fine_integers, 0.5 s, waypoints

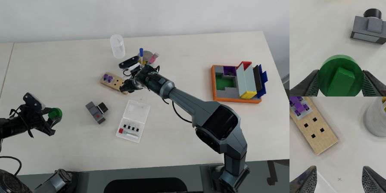R 386 19 126, 38 18 -91, 44 -90 1, 57. L 251 348 145, 46 -39 -80, -67 -74 -3, 53. Camera 10 -5 860, 39 -1 -92, -5 -100 -1
38630,1913,12597,-29040,-6665,-6487,5737,25104,34751,14451,26071,-10202,8883,5340

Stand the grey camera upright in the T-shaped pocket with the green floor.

25055,17934,8841,-27467,-8922,-7310,5832,25075,34760,14463,26067,-10204,8883,1332
